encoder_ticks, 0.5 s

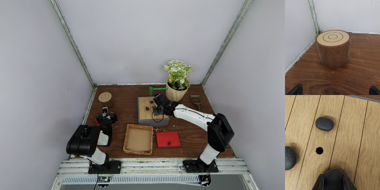R joints 41 99 74 -32 15 20, 357 -49 134, 55 15 -82, 27 -96 1, 28. L joints -3 90 9 69 -19 1, 349 339 108, 94 26 -21, 24 -97 -9, 94. Camera -121 62 873, 65 0 -76, -1 -100 -1
2509,3177,2885,1687,2214,2279,28,2013,3077,2148,2835,1837,2057,94

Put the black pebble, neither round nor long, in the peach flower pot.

2363,3117,2855,1966,2220,2049,5,2013,3077,2148,2835,1837,2057,94
